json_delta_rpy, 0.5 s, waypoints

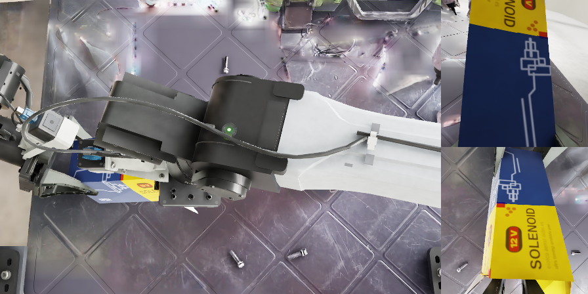R 129 57 139, 12 29 -95, 99 -1 13, 19. L 139 175 56, -29 -91 -30, -95 23 23, 56. Camera 1 -3 710, 25 1 -97, -1 -100 -1

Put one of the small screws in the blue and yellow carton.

{"right": {"position": {"x": -25.7, "y": -60.4, "z": 39.6}, "rotation": {"roll": 7.9, "pitch": 3.2, "yaw": 6.9}, "grip": 0.26}, "left": {"position": {"x": 0.0, "y": -0.1, "z": 0.3}, "rotation": {"roll": -0.1, "pitch": 0.0, "yaw": 0.0}, "grip": 0.57}}
